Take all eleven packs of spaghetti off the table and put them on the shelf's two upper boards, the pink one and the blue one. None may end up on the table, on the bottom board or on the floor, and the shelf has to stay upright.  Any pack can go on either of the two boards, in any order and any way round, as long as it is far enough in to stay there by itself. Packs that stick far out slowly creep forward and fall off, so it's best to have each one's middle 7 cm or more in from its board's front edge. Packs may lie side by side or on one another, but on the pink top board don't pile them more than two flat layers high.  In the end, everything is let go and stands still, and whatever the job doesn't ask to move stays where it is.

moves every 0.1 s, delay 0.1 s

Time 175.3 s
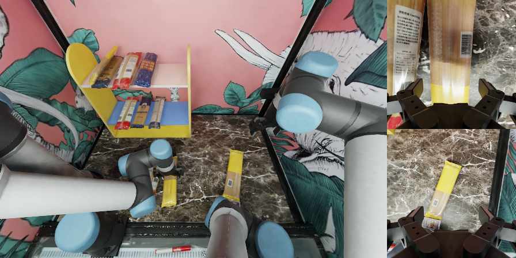C551 R568615337499600509600500509084 L470693322500600500600500508085

L499516499
L499514499
L499511499
L499508500
L499507499
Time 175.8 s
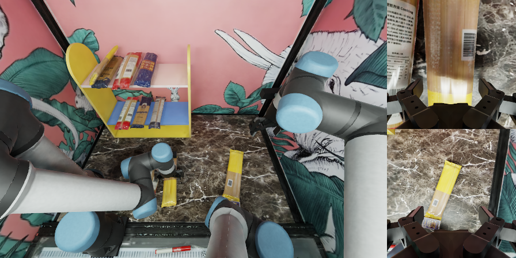C551 R568615337499600509600500509084 L470698322500600500600500508085

L499505500
L499504499
L499502500
hold
L499501500500500500494
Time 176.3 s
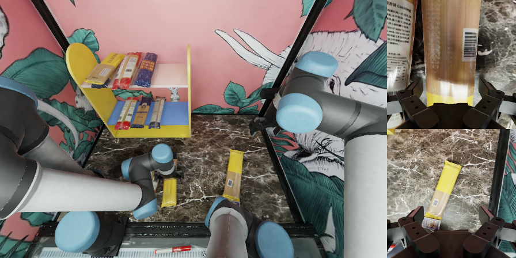C551 R568615337499600509600500509084 L470700322500600500600500507085

L499500500500500500494
L499499500500500500488
L500498500500500501494
L500497500500500500489
L500497500500500500494
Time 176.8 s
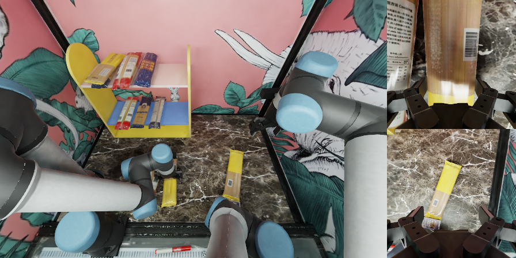C551 R568615337499600509600500509084 L469699322500600500600500507073

L501497500500500500489
L501497500500500500493
L501497501500500500460
L501497501500500500460
L501497501500500500460
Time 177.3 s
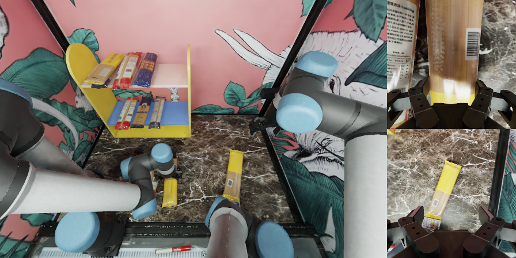C551 R568615337499600509600500509084 L469698322500600500600500507064

L502496501500500499460
L502494501
L502493501
L502489501
L502485501
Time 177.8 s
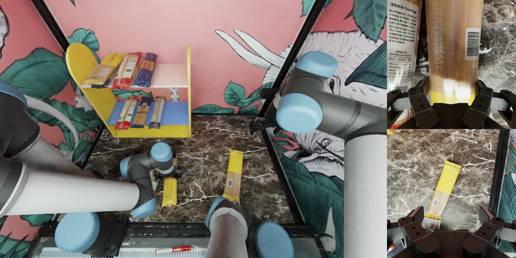C551 R568615337499600509600500509084 L469697322500600499600500507064

L502485501
L502485501
L502485501
L502485501
L503491501
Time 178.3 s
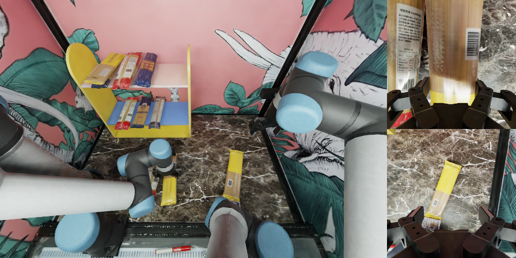C551 R568615337499600509600500509084 L469690322500600499600500507064

L503496501
L503498501
L502498501
L502498501
L502499501
L502499501
L502499501
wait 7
L501498502
L506490506
L512479512
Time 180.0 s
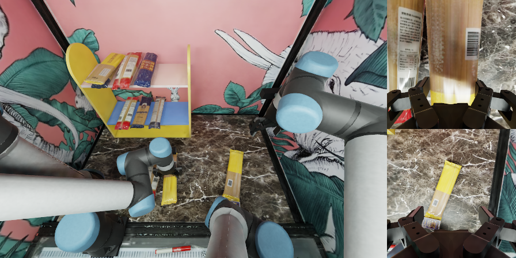C551 R568615337499600509600500509084 L470688323500600500600500507064

L517465518
L519452523500501500490
L518439526
L515428528500502500490
L509417528
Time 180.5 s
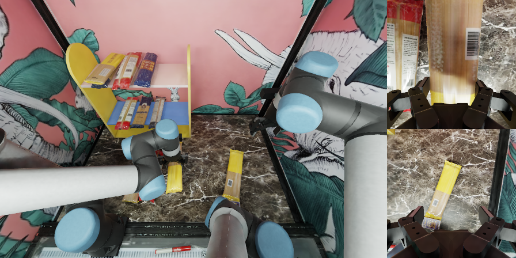C551 R568615337499600509600500509084 L478666333500600499600501506064

L501407527501502499490
L491401523
L482397519501502499490
L473397513
L465400506
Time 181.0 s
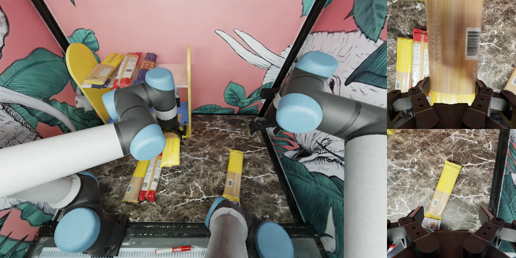C551 R568615337499600509600500509084 L474622343500600500600500503064

L459407499500501500490
L457417494
L459429491
L463442489501501500490
L471457490
